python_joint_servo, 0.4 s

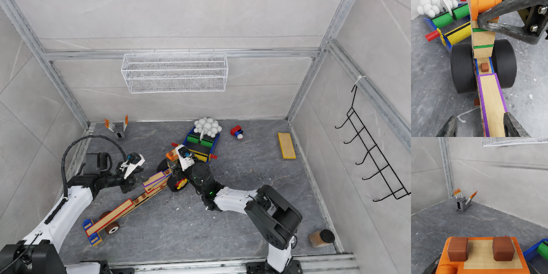R joints 45 107 54 49 7 2, 397 55 192, 79 61 -8, 61 -79 -2, 63. L joints -2 79 54 -29 43 43, 330 181 166, 42 -70 -59, -85 -52 1, 45. Camera -67 -30 912, 61 -4 -79, -5 -100 2
right.servo_j([0.779, 1.861, 0.949, 0.847, 0.118, 0.029])
right.gripper.move(0.063)
left.servo_j([-0.031, 1.373, 0.938, -0.508, 0.751, 0.742])
left.gripper.move(0.045)

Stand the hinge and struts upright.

right.servo_j([0.778, 1.867, 0.931, 0.835, 0.117, 0.029])
right.gripper.move(0.022)
left.gripper.move(0.046)
